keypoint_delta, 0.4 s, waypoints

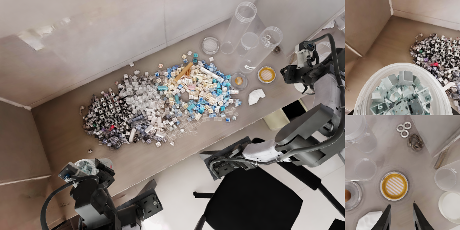R 465 714 329, -4 83 56, 100 2 6, 28. L -274 637 -57, -56 64 53, 69 1 72, 74. Camera 829, 0 98 20, 100 0 0

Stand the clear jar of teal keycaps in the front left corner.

R500500500505500500496500500 L411506457411494437495495413
